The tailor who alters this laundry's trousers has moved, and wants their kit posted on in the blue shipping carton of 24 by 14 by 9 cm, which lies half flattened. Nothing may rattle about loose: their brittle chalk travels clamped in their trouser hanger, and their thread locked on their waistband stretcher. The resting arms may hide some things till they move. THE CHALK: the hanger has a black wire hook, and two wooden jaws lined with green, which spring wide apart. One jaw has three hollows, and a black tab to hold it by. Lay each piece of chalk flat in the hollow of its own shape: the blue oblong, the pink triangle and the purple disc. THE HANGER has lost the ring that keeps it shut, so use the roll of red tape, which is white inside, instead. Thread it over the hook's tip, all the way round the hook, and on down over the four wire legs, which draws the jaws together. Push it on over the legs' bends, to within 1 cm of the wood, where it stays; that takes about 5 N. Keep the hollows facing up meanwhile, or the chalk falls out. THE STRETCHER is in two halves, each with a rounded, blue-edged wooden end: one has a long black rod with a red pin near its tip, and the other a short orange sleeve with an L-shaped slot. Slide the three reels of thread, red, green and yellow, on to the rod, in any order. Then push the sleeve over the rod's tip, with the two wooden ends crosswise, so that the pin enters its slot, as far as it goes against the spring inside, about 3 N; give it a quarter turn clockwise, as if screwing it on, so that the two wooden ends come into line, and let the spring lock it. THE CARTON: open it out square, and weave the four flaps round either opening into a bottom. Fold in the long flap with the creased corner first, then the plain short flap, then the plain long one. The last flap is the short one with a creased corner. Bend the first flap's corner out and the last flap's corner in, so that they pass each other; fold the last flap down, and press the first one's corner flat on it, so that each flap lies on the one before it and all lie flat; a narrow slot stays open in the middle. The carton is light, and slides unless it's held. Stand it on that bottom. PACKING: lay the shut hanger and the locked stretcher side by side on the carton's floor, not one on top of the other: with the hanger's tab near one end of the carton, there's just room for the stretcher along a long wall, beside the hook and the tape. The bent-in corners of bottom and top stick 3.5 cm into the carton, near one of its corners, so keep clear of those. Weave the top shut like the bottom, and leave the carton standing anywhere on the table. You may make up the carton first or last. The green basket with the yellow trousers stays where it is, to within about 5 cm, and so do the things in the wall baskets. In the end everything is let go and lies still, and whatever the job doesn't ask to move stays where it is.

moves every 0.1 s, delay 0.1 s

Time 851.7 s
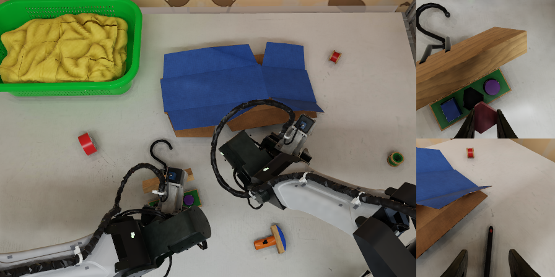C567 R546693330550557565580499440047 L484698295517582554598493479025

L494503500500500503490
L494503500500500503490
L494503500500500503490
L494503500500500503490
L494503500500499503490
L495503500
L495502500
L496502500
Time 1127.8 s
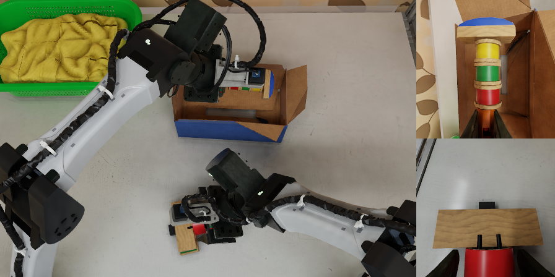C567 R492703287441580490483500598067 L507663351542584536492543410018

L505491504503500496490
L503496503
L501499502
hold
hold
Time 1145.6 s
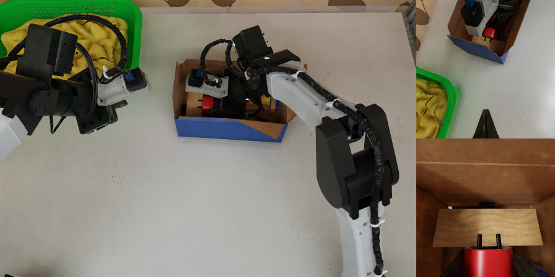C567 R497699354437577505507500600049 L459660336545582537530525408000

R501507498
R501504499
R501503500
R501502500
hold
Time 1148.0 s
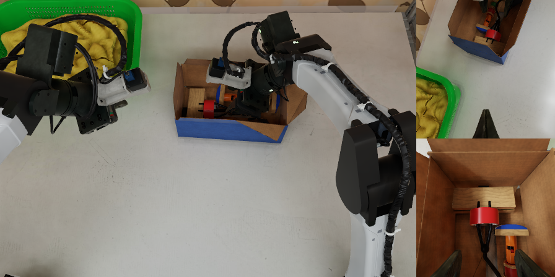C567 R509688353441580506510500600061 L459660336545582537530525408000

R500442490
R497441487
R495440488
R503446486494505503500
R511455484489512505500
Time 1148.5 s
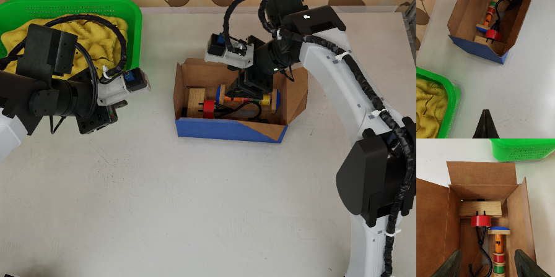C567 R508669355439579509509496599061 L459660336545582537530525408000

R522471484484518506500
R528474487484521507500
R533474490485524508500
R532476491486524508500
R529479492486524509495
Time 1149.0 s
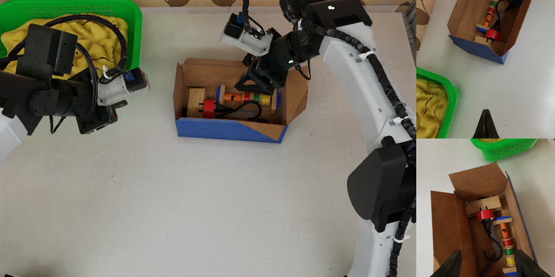C567 R516662353438578510531512594061 L459660336545582537530525408000

R527480495488524509495
R527482497489524509500
R528482498489524509500
R524482498491521509500 L514496503500501501500
R521483498493519508500 L528491507500503502500
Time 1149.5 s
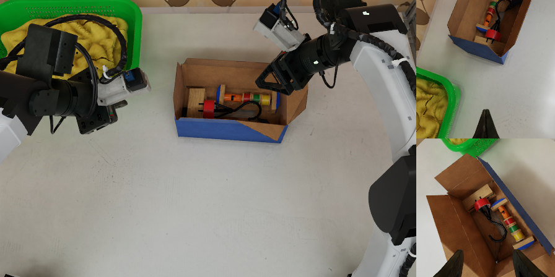C567 R528661353437576517559531575057 L460660336545582536529525408000

R518484497494517508500 L539486512501504503500
R512484497497512506500 L526490514501501504500
R513485498497511506500 L523496513500499505500
R515486498497512506500 L526500510499499506500
R518487497495514507500 L534498513500500506500
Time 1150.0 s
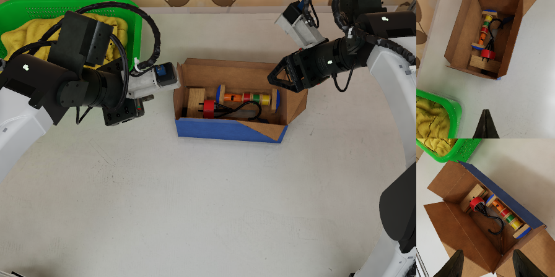C567 R533661353438575521568539561057 L473655337547582534522526406000

R515486497497511506500 L526500510500500505500
R514485498498511506500 L524502508500499506500
R514487498497512506500 L526503507501498506500
R517488497496514506500 L535503509502499506500
R514487498498511505500 L527505506501499505500
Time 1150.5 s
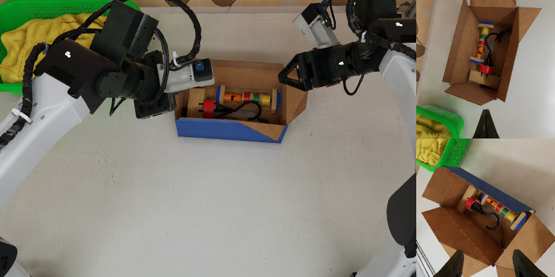C567 R539662353438575525575547546057 L488654338545583532516528405000

R514487498498511505500 L525508506501499505500
R515488498498512505500 L526509504501499505500
R518490498496514505500 L535508505503499505500
R515489498498511504500 L528508504502499504500
R515490499498511504500 L527511501502499504500
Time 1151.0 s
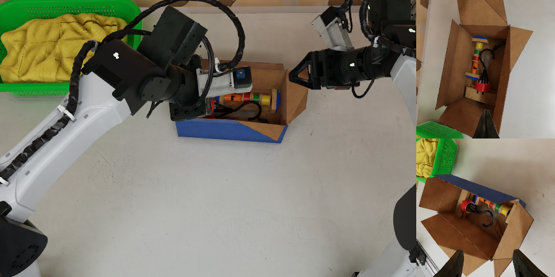C567 R544663353440574529580553530057 L502656337544584530510529405000

R516492498498512504500 L527512501503498504500
R519493498496514505500 L533512501504499504500
R516491499498511504500 L527511502503499504500
R516491500498511504500 L528512501504499503500
R516493499498512504500 L527514500504498503500
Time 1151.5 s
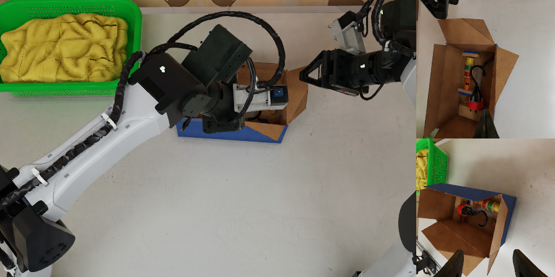C567 R550665353441574532581558513057 L515660332543585529505530405000

R518495498497514504500 L530515499505498503500
R516492499498511503500 L527512501504498502500
R510492502500508502500 L525511502505498501500
R504494503502506501500 L520508505505498500500
R502496504503504500500 L518507506505497500500
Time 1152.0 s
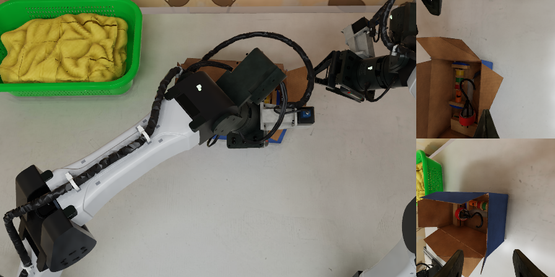C567 R554667353443574534579561499057 L525666327541586528500531405000

R502498503502504500500 L517507507505497500500
R503495503503503499500 L516506506505497500500
R502495503503503499500 L514505507505498500500
R502496502503502499500 L512504509504497500500
R501496502503502499500 L512504510504497500500
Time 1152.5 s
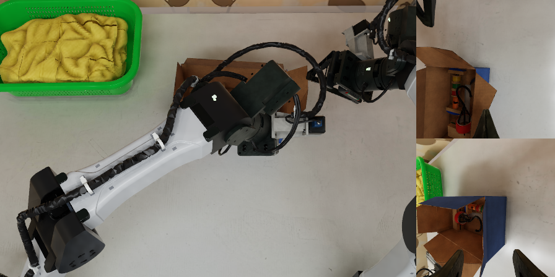C567 R554669355443574536578563495057 L530668325541586529499532405000

R501495502503501498500 L511505508504497500500
R501496502502501498500 L511506506504498500500
R501495501502501498500 L509505507504498500500
R501494501 L506505509504497500500
R501494500503500498500 L504505511503497500500
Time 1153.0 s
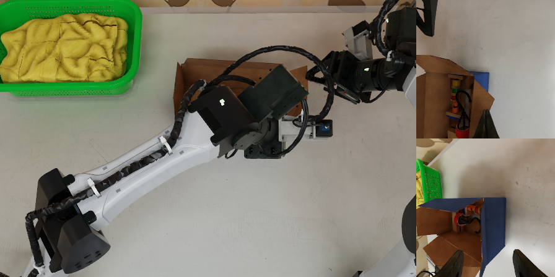C567 R554670355444574537578563493057 L532668324542586530499534406000

R501494500503500498500 L503506511503497501500
R502494500503500498500 L503506511503497501500
R502494500 L503506511503497501500
R502494499 L503505510503497501500
R501494499 L503504510503497501500
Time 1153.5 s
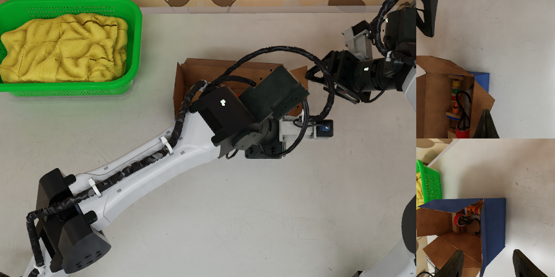C567 R554670355444574537578563493057 L533669324542586530499534406000

R502494499 L503504510503497500500
R501494499 L503504510503497500500
R501494499 L503504510503497500500
R501493499 L503505510503497501500
R502493499 L502505510502497501500
R502493499 L502504509502498501500
R502493499 L502502508
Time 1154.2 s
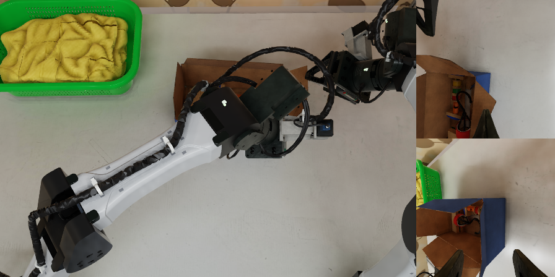C567 R554670355444574537578563493057 L533670325541586531500534406000

R501493499 L502500507502498500500
R502493499 L502499507502498500500
R502493499 L502499507502498500500
R502493500 L502499507502498500500
R502493499 L501501507
R501493499 L501501507
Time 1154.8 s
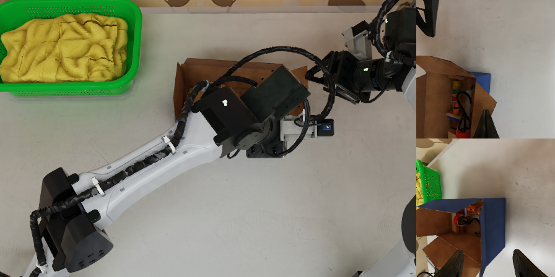C567 R554670355444574537578563493057 L533669325541585532500535406000

R502493500 L500502506
R502493499 L500501505
R502493499 L500501505
R502493499 L500501505
R502493499 L500501505
R502493499 L500501505
R501493499 L500501505
R501493499 L501501504
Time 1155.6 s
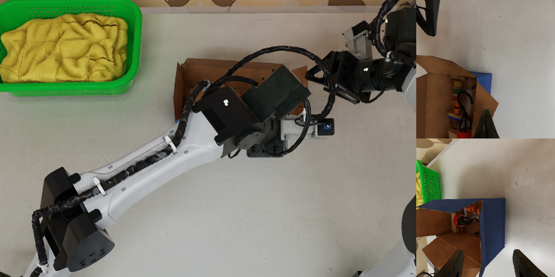C567 R554670355444574537578562493057 L533670326541585532500535406000

R501495500 L501500502
R500497500
R500498500
R500498500
R500498500
R495502503501499498500 L501506503
R490506506501499496500 L501513504
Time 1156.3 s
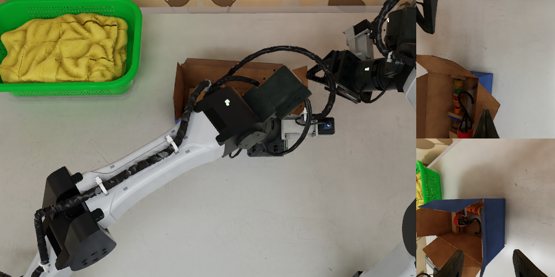C567 R554669355445574538579562493057 L533670327540585533501536407000

R487510509500499494495 L500520502
R487513510499500494495 L497528498
R492516511499501496489 L492528497
R495518513498502498492 L492518499
R496521513498502499488 L490509503502499497500
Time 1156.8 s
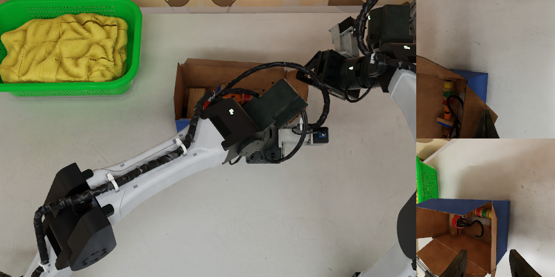C567 R548670357448576538582557498047 L533681326538587531500534406000

R495523512497502500492 L489502507503499496500
R496519509498501500495 L490494508503499496500
R498515506 L493489506503500497500
R500514504497502500500 L488477498502501497500
R500513504497502500500 L481467491502501498500
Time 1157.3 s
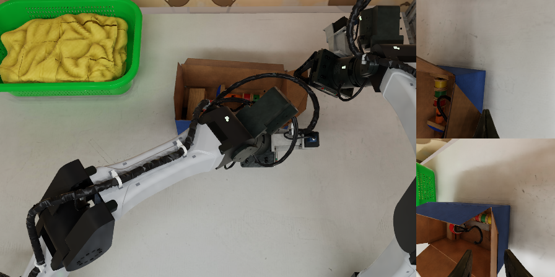C567 R547673359449577539583556498037 L531687327538587532502535406000

R500513503497501500500 L471462490502501498500
R500513502497501500500 L465460490502501498500
R500513502496501501500 L458469492
R500513502496501501500 L455479493
R500512502497501501500 L467488493
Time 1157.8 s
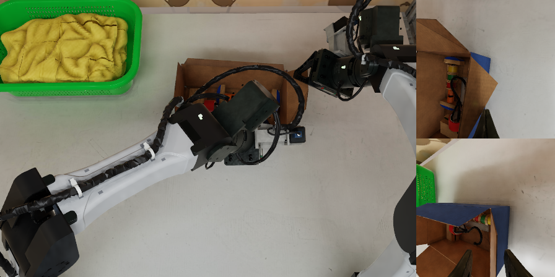C567 R547673359449577540583556497037 L521677326539585535504537407000

R499512502497501501500 L472492495499503500500
R500513502497501501500 L476495496499504499500
R500512502497501501500 L474496496499504499500
R499511502497501500500 L481492497501504498500
R500511502497501500500 L486490498501504497500
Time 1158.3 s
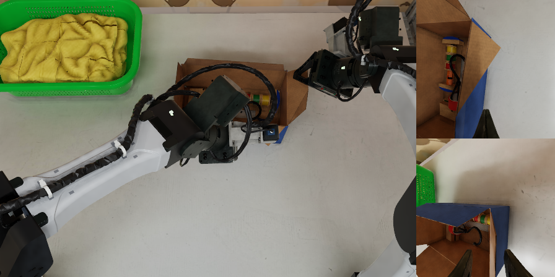C567 R547673359449577540583556497037 L510677327537587534504535406000

R499511502497501500500 L489491497501504497500
R500511502497500501500 L488493498501504497500
R500511502497500501500 L488494498501504498500
R500511502497501501500 L489493497501504497500
R500510502497501501500 L490492497501504497500
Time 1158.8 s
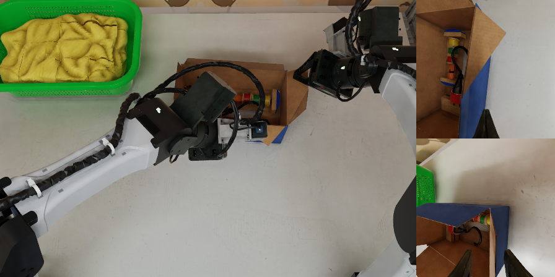C567 R547673359450577540583556497037 L506678328537586534504535407000

R499511502497501501500 L490493497501503497500
R500511502497501501500 L491492497501503497500
R500511502497500501500 L494492495501504497500
R500511502497500501500 L496491494501504497500
R500511502497501501500 L498491494501504497500
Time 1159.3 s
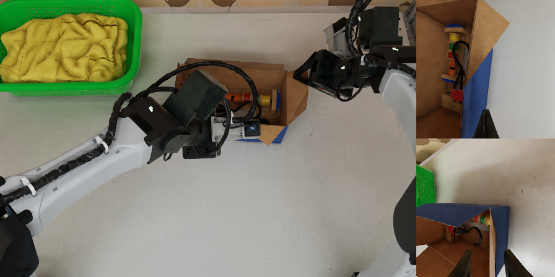C567 R547673359450577540583556497037 L503678329537586534504535407000

R500510502497501501500 L498491494501503498500
R500511502497501501500 L497491494501503498500
R499511502497500501500 L497491494500503498500
R500511502497500501500 L497491494500503498500
R500510502497501501500 L497491494500503498500
R500511502497501501500 L497491494500503498500
R500511502497501501500 L497491494500503498500
R499511502497500501500 L497493494500502498500
R499511502497500501500 L497496494
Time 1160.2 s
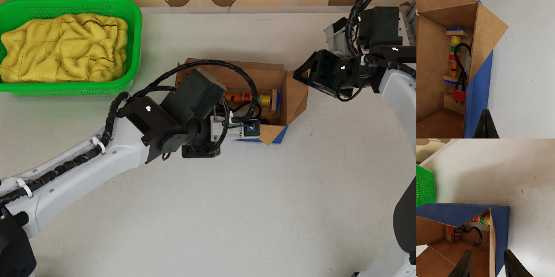C567 R547673359450577540583556497037 L504676329540585534503536407000

R500511502496501501500 L498501496
R500511502496501501500 L498504497
R500511502497501501500 L498505498
R500511502497501501500 L498505498
R500511502497500501500 L498504498
R500511502497500501500 L498504498
R500511502496501501500 L498504498
R500510502497501501500 L498504498
R500511502497501501500 L498505498
R499511502497500501500 L499504498
R500511502497500501500 L499502499
